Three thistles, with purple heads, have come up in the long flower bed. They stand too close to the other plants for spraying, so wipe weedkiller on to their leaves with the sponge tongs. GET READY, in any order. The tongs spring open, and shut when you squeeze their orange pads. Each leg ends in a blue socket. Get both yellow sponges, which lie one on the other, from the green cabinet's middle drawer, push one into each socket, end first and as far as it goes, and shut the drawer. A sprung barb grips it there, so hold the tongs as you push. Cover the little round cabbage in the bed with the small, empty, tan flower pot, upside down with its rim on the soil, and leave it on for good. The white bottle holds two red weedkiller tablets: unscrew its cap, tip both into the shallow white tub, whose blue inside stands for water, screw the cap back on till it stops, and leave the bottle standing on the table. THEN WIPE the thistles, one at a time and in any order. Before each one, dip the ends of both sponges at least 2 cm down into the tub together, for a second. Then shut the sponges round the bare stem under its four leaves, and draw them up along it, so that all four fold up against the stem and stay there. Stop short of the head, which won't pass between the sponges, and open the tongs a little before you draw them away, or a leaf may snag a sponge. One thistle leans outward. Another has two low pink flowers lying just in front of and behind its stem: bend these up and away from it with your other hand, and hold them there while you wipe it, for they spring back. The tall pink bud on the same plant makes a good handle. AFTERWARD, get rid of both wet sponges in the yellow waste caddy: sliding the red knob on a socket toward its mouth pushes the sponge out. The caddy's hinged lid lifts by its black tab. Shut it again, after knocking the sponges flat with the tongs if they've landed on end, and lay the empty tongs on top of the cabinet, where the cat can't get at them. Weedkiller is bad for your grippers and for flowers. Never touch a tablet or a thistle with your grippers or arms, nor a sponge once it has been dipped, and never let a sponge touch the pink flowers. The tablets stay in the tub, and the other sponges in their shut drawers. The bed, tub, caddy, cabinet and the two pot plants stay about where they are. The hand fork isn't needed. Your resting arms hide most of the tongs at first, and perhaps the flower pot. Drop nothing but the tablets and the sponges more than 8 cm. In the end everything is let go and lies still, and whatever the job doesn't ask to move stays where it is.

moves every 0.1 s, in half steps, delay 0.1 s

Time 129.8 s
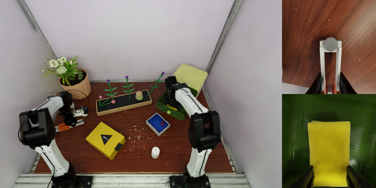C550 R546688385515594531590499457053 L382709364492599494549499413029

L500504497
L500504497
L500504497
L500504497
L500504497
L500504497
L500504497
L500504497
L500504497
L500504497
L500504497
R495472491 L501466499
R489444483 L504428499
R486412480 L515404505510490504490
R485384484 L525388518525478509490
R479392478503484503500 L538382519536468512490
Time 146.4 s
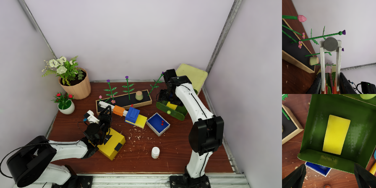C550 R539673381508595530595502469088 L449667368517499599518402496029

R530528505503518492500
R531528504502516493500
R530522505503516492500
R528520503503514492500
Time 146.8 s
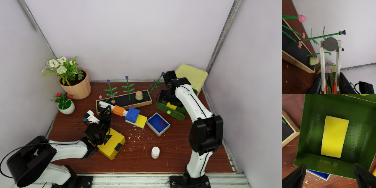C550 R541676381509595530593503463088 L449667368517499599518402496029

R528522503503514492500
R525518501500512492500
R523510501500510492500
R523506501500508492500
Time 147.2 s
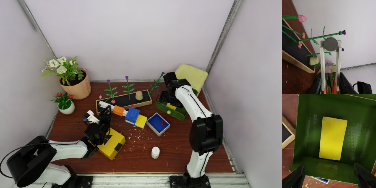C550 R541678382511595531592502460088 L449667368517499599518402496029

R521506499500506492500
R520506500500506492500
R520508500500506492500
R518508499500506494500
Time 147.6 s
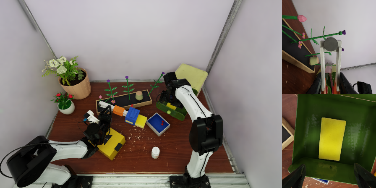C550 R542678382513594531591501459088 L449667368517499599518402496029

R514508497
R507506496
hold
hold
